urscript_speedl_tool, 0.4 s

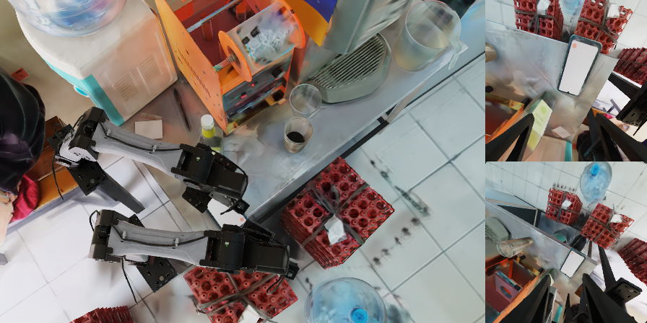R 38 1122 111, 27 93 25, -44 35 -82, 49. L -73 1205 258, 9 99 6, -61 11 -79, 92. Camera 1358, 0 97 26, 100 0 0

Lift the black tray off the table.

speedl(in_tool([0.030, 0.036, 0.017, 0.00, -0.03, 0.33]), a=5) # right
rq_move(122) # right
speedl(in_tool([0.040, 0.013, 0.127, -0.14, -0.07, 0.31]), a=5) # left
rq_move(0) # left
